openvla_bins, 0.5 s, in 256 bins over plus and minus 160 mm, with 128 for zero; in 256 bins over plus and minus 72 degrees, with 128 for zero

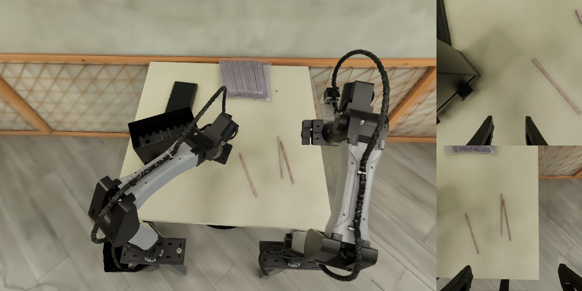R 286 -30 747, 2 2 100, 100 2 -2, 93. L -2 12 889, 14 2 99, 92 37 -13, 36. Camera 952, -1 -50 -86

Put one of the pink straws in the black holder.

128 128 128 128 128 128 255 201 184 186 125 109 81 99
